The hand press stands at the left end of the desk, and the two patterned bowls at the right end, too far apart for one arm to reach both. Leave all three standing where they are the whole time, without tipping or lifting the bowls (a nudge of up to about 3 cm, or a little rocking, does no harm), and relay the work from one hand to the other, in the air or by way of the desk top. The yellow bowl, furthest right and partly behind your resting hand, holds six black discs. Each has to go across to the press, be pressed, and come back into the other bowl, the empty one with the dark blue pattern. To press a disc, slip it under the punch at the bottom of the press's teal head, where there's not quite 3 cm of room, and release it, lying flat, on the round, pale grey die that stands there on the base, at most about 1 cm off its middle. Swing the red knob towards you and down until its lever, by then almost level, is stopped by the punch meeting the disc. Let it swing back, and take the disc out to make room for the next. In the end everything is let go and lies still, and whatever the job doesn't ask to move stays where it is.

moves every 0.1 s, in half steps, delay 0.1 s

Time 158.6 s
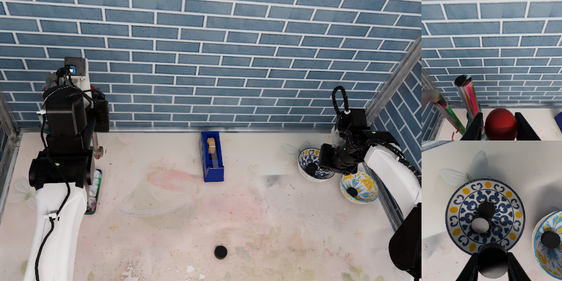C550 R615700401506593537598501482033 L455632387492523597600499509032

L498500500500498500489
L498500500500498500489
L498500500500498500489
R505506507498498500490 L498502496
R512512516498494500490 L499502490
R519532530496490500490 L500504486
R523552543494486501490 L500504480498498500490
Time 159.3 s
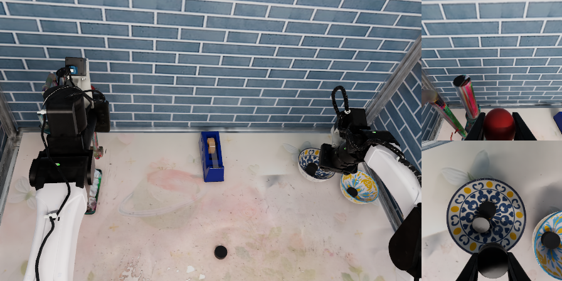C550 R615699403505592538599501485033 L455632387492523597600499509032

R524570537492490501490 L501506476
R517578524492494501490 L502506470
R506566517494496499490 L502508464494500499490
R499552522 L503512458492500499490
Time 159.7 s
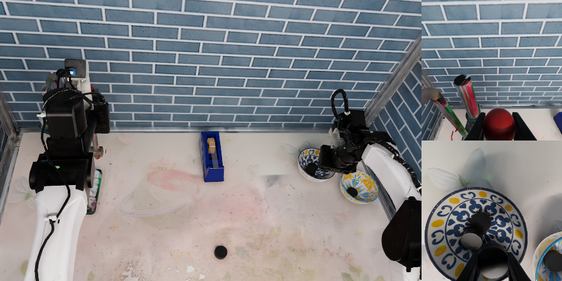C550 R618708406504594534599500489033 L455632385492522597600499509032

R498540520 L504516446490500499490
R498532516 L507522436488500499490
R498522514502498500514 L508526430486502498490
R499518512502500500511 L510532429484502498490
